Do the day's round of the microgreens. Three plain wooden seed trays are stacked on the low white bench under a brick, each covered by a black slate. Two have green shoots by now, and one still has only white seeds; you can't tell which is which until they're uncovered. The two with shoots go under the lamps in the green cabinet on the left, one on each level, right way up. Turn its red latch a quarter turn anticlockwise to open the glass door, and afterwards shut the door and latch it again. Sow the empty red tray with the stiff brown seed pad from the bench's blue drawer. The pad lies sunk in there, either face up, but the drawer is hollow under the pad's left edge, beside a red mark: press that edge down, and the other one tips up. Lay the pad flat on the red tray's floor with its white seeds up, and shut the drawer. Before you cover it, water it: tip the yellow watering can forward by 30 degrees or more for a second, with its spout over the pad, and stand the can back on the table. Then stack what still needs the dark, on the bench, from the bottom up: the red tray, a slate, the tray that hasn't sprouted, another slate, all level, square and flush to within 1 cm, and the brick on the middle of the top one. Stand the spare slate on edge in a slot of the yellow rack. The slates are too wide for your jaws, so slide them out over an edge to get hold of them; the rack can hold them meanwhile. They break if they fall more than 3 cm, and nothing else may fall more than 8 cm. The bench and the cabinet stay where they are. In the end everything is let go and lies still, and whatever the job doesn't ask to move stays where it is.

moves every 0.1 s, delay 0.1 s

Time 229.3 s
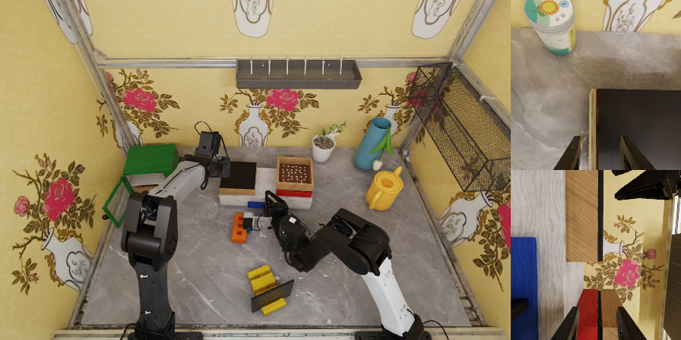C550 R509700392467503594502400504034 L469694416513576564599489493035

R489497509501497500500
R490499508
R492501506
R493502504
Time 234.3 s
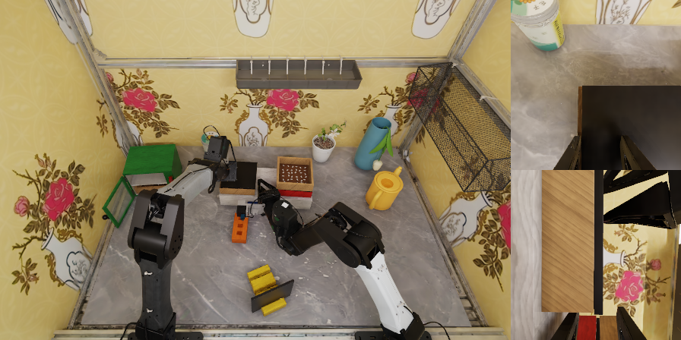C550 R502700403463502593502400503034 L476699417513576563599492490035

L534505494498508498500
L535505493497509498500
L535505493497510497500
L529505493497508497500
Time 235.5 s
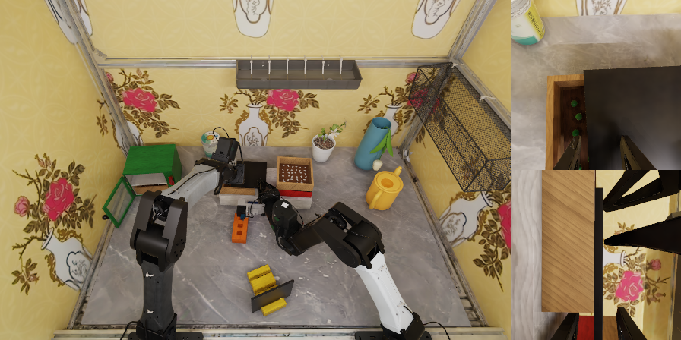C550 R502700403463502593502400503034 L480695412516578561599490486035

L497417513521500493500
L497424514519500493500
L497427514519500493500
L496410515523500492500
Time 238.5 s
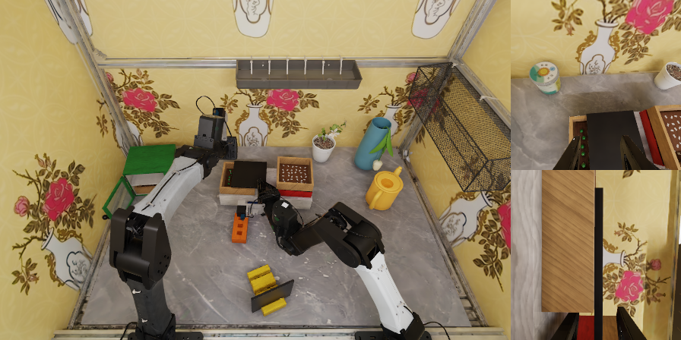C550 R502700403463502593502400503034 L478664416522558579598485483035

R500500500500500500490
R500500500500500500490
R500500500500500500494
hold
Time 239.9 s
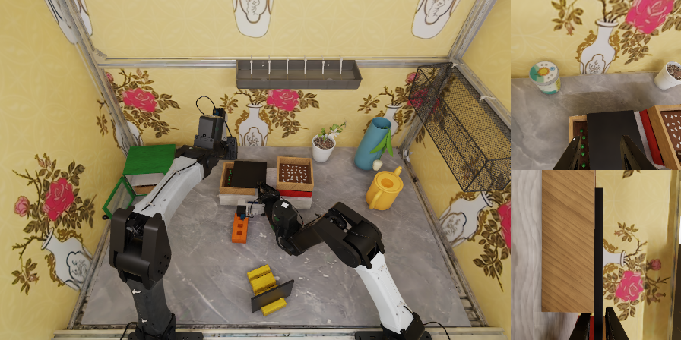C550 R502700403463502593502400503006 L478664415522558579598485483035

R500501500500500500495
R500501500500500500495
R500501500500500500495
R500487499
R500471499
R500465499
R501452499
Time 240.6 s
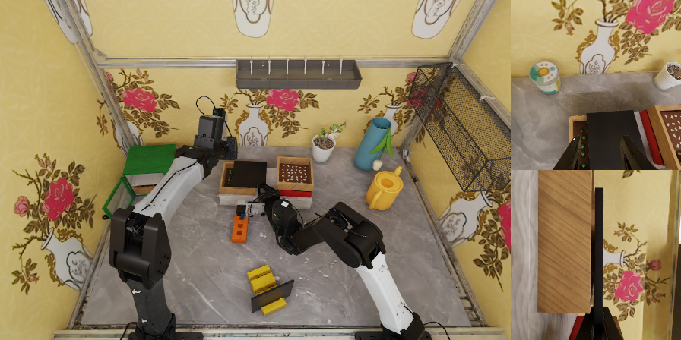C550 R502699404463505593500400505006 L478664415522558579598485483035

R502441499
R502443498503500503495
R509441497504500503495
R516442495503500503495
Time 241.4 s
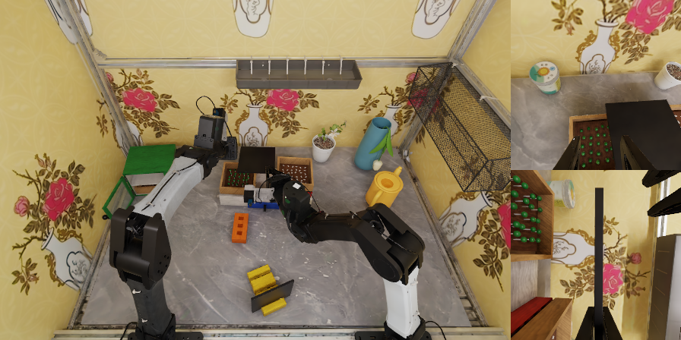C550 R513676402465507593499400507006 L478664415522558579598485483035

R534481487499498504495
R538483484499498503495
R540477485500498505495 L508510493496499501500
R538473486502498506495 L516521486492498503500
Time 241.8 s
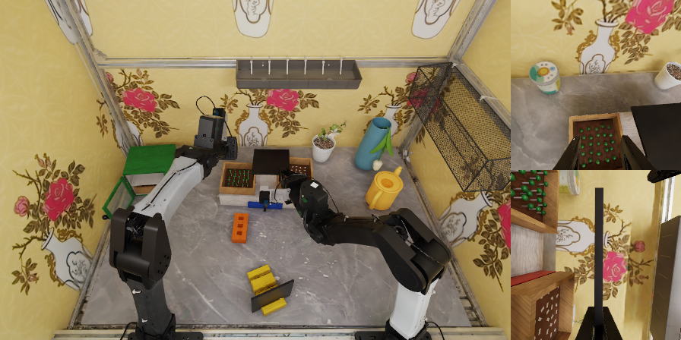C550 R525676399465512593498401512006 L478664415522558579598485484035

R537474484502497505495 L524531480488498505500
R525478487502497505495 L519529482489498505500
R523484487501497504495 L515533482487496506500
R522488487501497504495 L512534481487494507500
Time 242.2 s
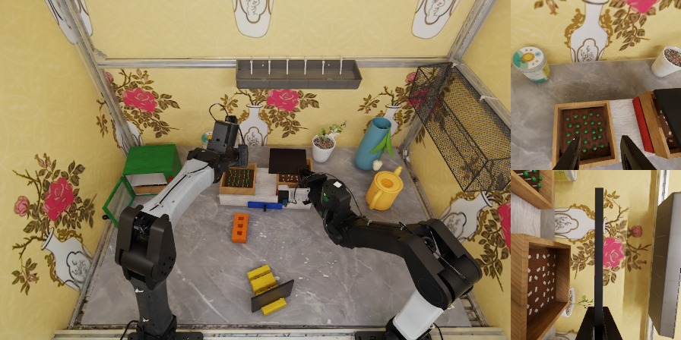C550 R536673396465512593500401513006 L487671410521566572598488483035

R526492485501497503495 L513537479486493508500
R520498489502498504495 L518537477485494509495
R511501492503498504495 L517532478486494508495
R502503493504497504495 L512524483489494507500
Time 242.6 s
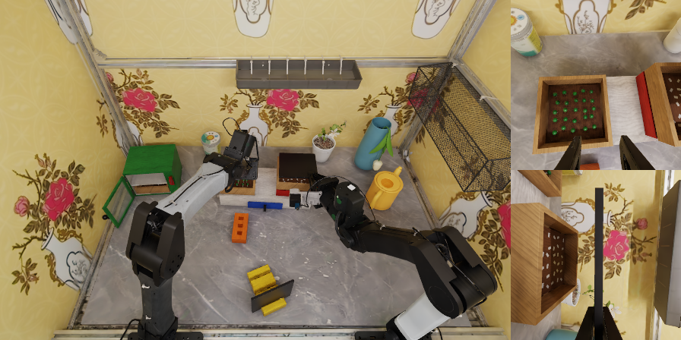C550 R544677393465516592500402517006 L494684403513577562599494487031

R499501495505497504495 L507517486491494506500
R498497497506498504495 L502509491495494505500
R499491498506499504495 L501508497497495504500
R499486498506500504495 L500508500498496503500
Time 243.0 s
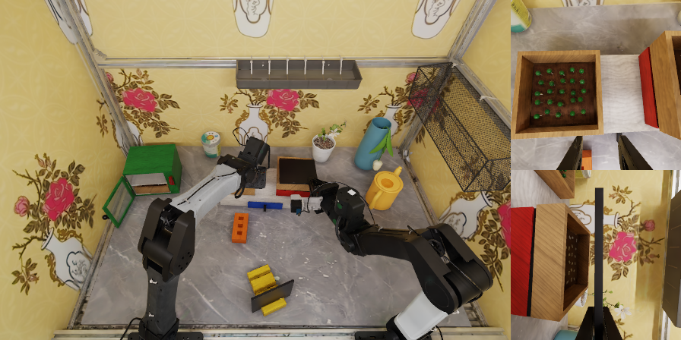C550 R543682392462517591499402518006 L496690399508582556600497491031

R500484498506500504495 L501509502498497503500
R500485498506500504495 L501508502498497503500
R501486498506500504495 L502506502499498502500
R500487498505500504495 L502504502499498502500
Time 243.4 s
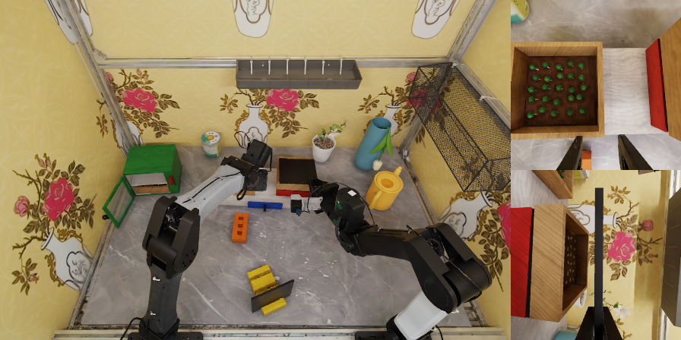C550 R543680392462514591501401516006 L497694399505584554600499492031

R500489499504500503495 L502504502
R500492499502500502495 L503505503499498502500
R500495500 L502502502
R500497499 L502499502
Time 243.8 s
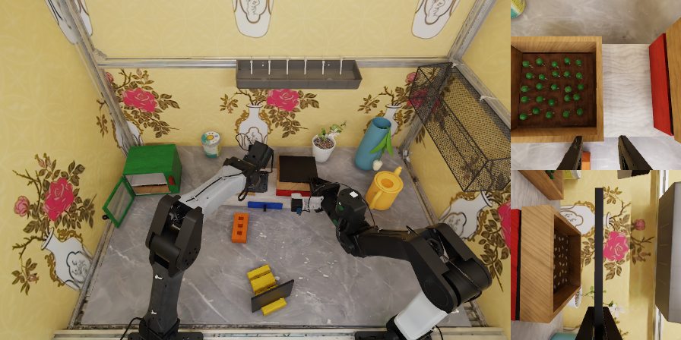C550 R543678392462511592503401513006 L497697400505585553600499493031

R500498499 L500496501
R500498499 L500495501
R501498500 L500496501
L500496501
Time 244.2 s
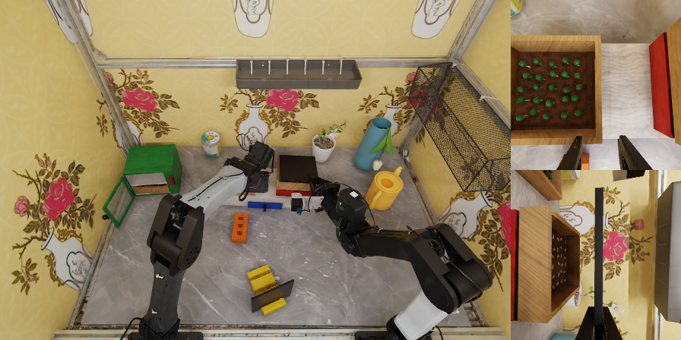C550 R543677392462510592504401513006 L498697400505585553600499493031

L500497501
hold
L499502499
L498502499
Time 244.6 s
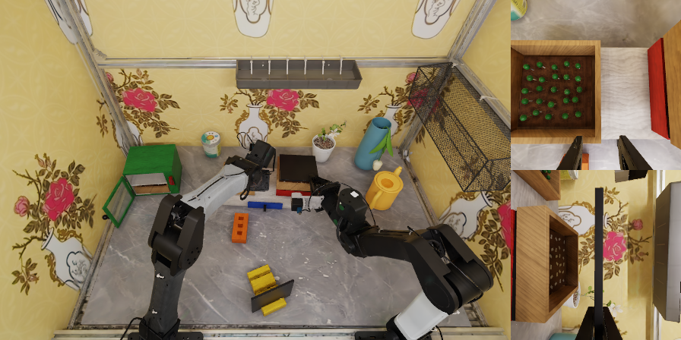C550 R543677392462510592504401513006 L498696400503585553600500494031

hold
hold
hold
hold
hold
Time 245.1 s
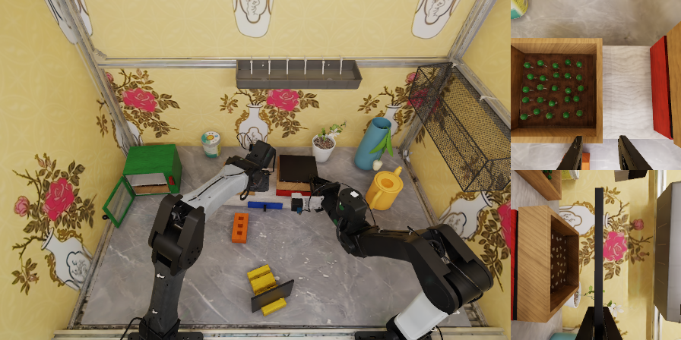C550 R543678392462511592503401513006 L498696400503585553600500494031

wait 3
R497505500503500500495 L499506504
R494511500505501499495 L498511509
R494519500504501499495 L499517512
R494528500502501498495 L500521514
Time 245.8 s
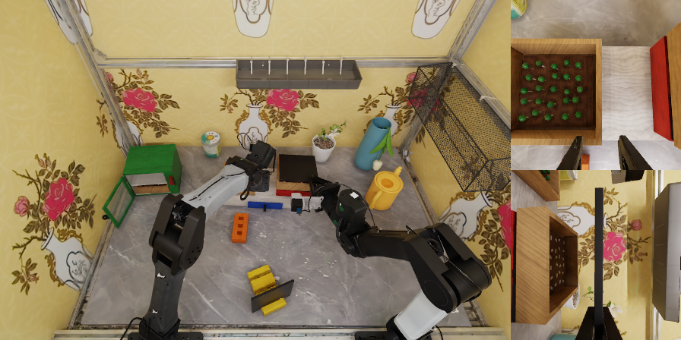C550 R542681392461510592503401512006 L498699401502585553600501494031

R497527499 L499520516
R499521500502501498495 L498517518
R501513501501501499495 L498511513
R502509501 L499507508
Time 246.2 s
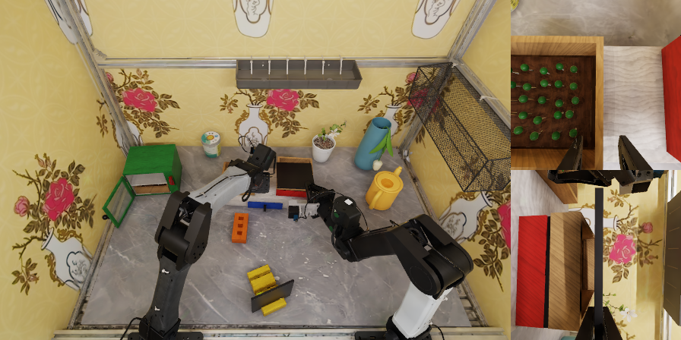C550 R541687392461511591502401513006 L498703405502584554600501495031

R501507500501501499514 L500504504499503500489
R500509500501501499513 L500504503499503500489
R500512500500501498528 L500504502499502500484
R500516500499501498519 L499503502499502499489
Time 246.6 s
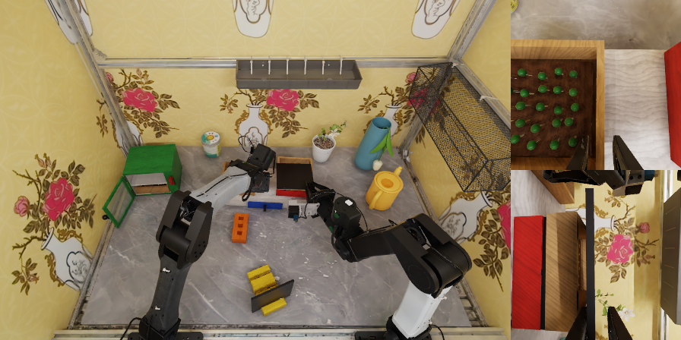C550 R541685392461508592503401511026 L498704405502584554600501494016

R506514488497501498510 L500503502499502499484
R511511476495501499500 L500502501499501499490
R514510469494502499500 L499487500500501500494
R513504470495503500500 L499472499500501500494
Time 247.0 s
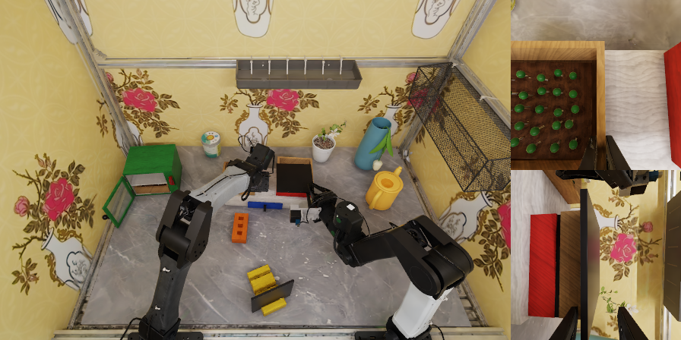C550 R544687386461510591503401513036 L498704406503585553600500493007

R509509479494503499500 L499468499500500500494
R504516487493511496491 L489463493
R500518492492519494491 L477463486
R500518495493518494494 L476468484
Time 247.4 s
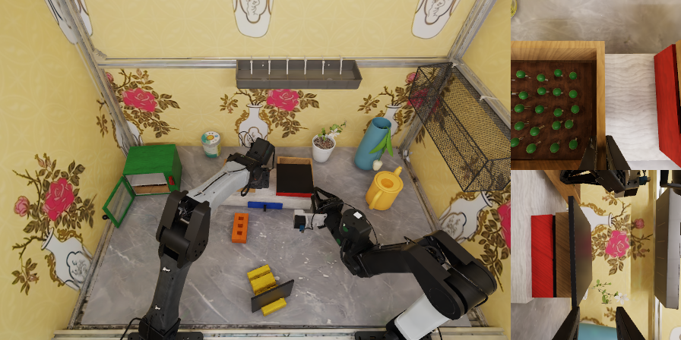C550 R542685379466512593504401514028 L496701403503587549600501492007

R502517498494519493487 L470463481504497500494
R502515501495521493488 L469462481507497499494
R497518500494523492494 L464467475507498499494
R497520499494517492500 L473470485508498499494
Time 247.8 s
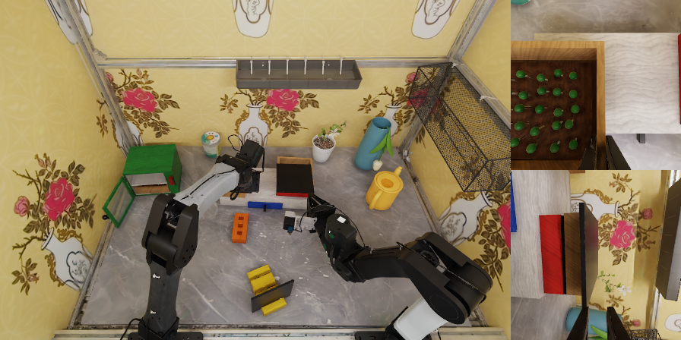C550 R539685378479513597503401514016 L487698396501589547600502494007

R498524499493518491491 L474469488509498498494
R495523498493519490491 L473470487509498498494
R487520497494520490500 L466472479508498498494
R490519496495516491500 L473471486508498498494
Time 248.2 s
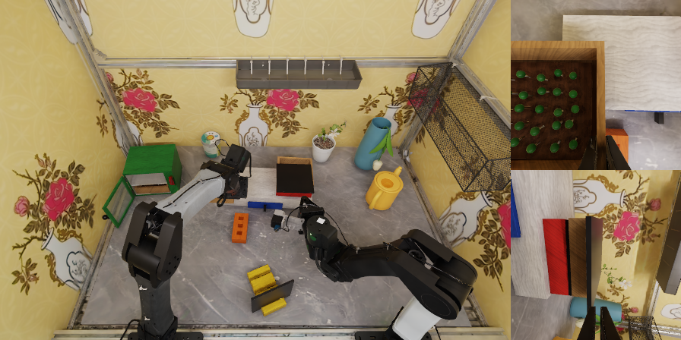C550 R533686378493516598501401517004 L477696389500589546600502496007

R500518502496512493500 L474471487509499498494
R505518508496509494500 L474474485509499499494
R501515513497506496500 L467478477507499499494
R500513511497504497500 L474477484508499499494
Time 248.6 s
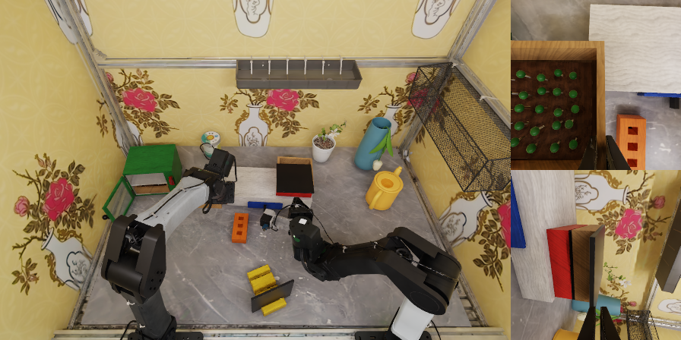C550 R530687378499517599501401517004 L468694383500588547600501498007

R502513512497504497500 L473476487508499499494
R504514513497504497500 L471479485508499500494
R504515516497504497500 L465483481507499500494
R503516511497503496500 L460485483507498500494
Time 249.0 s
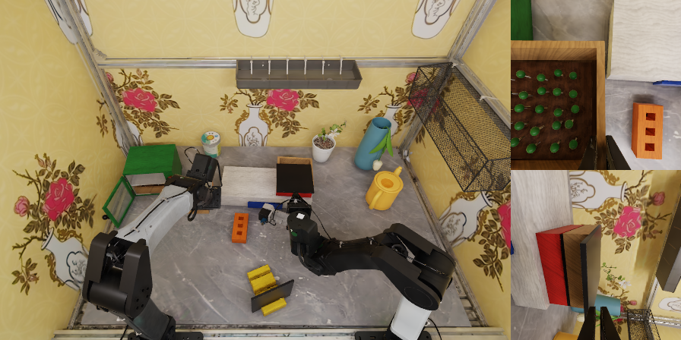C550 R531686382502516599503401516004 L458692377499588548600501501007

R501517505497501496500 L459486487507499500494
R499517501497500497500 L462489490507500500494
R499516501497500497500 L463494495507500501494
R499516501497500497500 L463497499508501501494
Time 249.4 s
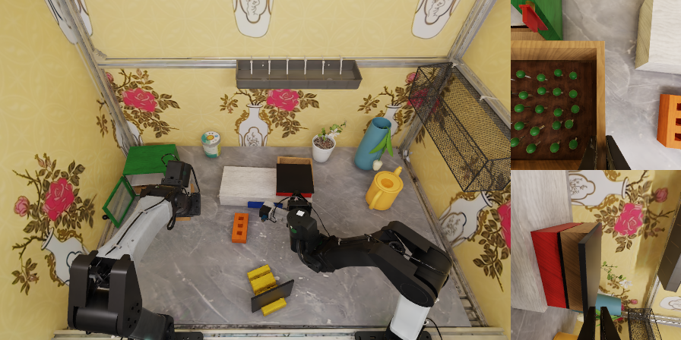C550 R531687383503516599503401516004 L443693373498588547600500505007

R500516501497500497500 L463498503508501501494
R500516501497500497500 L462499507508501501494
R500516501497500497500 L463499510509502501494
R501513501498500497500 L465502513509502501494
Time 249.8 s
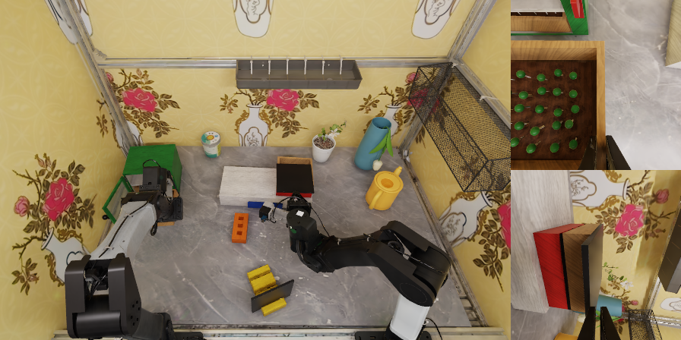C550 R531689383502518598502402518004 L430696372497588548600499508007

R501508500 L476503511507503502494
R501503500 L482503514506503502494
L486499518507503502494
L484498520507502501494
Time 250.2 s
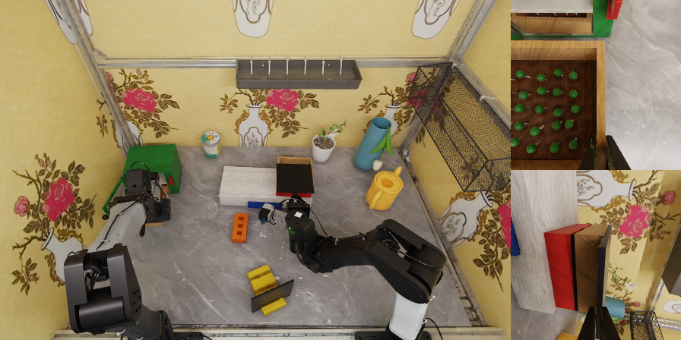C550 R531690383502518598501402518004 L422701374497588547600499507007

R501501500 L486493518507501502494
R501502500 L492486522509501502494
R501502500 L497481525510502503494
L498481526510501503494
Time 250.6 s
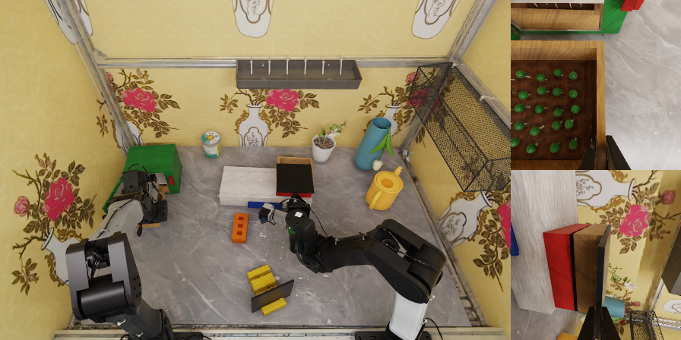C550 R531690384502518598501402518004 L419704376498589546600499507007

L499483524509501502494
L500484521508501502494
L500483521508501502494
L501483521508501502494
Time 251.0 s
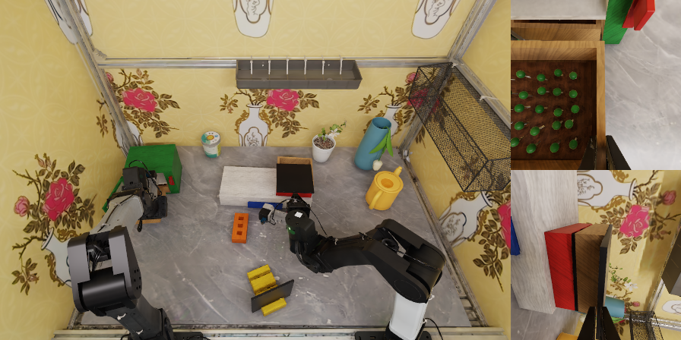C550 R531691384502518598500402518004 L418704380497588547600499507007

L501483519508501502494
L502483516508501502494
L502483514508501502494
L502482513508501502494
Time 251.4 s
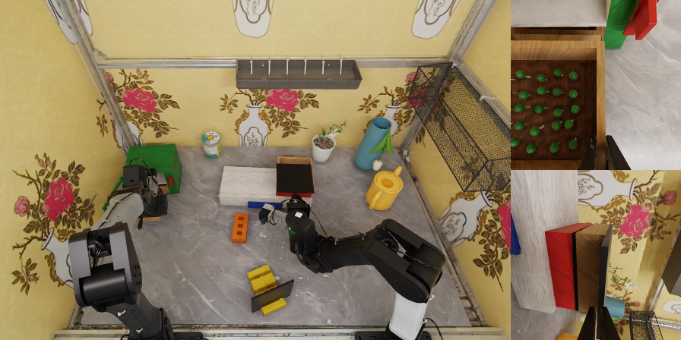C550 R531691383502518598500402518004 L418704381497588547600499507007

L502482513508501502494
L502482513508501502494
L502483512507500502494
L500486508506500502494
L499489504504499501494
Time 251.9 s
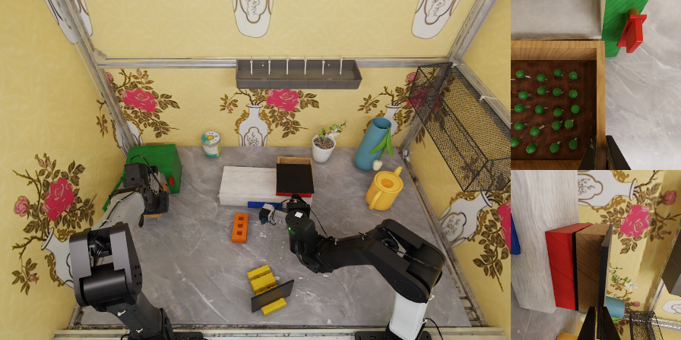C550 R531691383502518598500402518004 L419702384497586551600500505007

L498492501
L499494500
L499497499
hold
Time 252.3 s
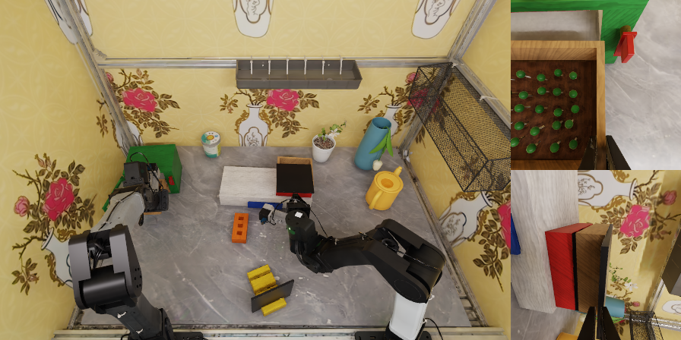C550 R531691383502518598500402518004 L419700385497585553600500506007

hold
hold
hold
R499499503500501500500 L499499502500498501494
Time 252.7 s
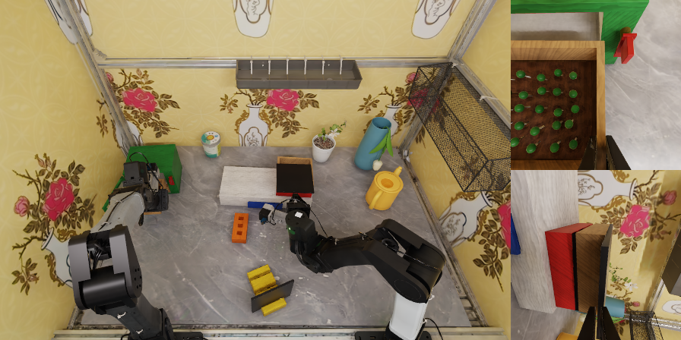C550 R531691383502518598500402518004 L419700385497585553600500506007

R498499507 L498498504500497502494
R498498510500503501500 L498499504500497502494
R498496514501503501500 L499500503
R498494515502503502500 L500503501
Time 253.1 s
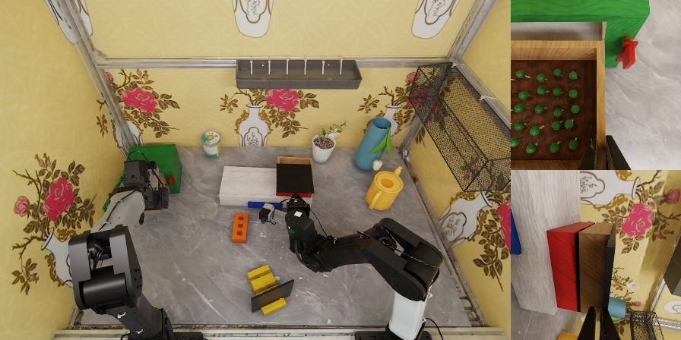C550 R531691385504519598500402519004 L419699386495584554600501508007

R500495515501503502500 L500504500
R501495515501504502500 L500504500
R500493515502503502500 L500504500
R500495514502503502500 L501504500
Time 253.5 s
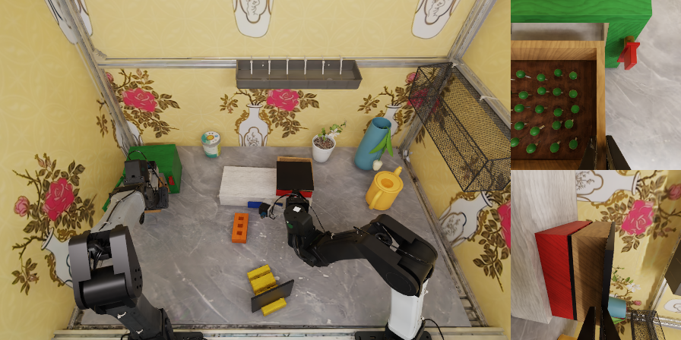C550 R532691390507518598501402518004 L418699386494584554600501509007

R500496513501503502500 L501503500
R500496511501502502500 L500503500
R499494512502502502500 L499503500
R499495512502502502500 L499503500
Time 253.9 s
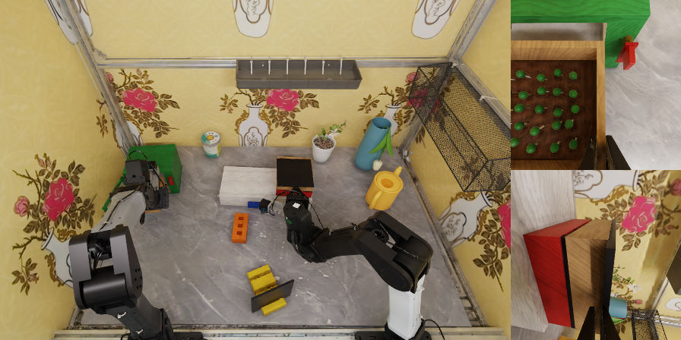C550 R533692392508518598502402518004 L419699386494584554600502509007

R499495512502502502500 L499503500
R499494509 L499503500
R497492506 L500503500
R496491504
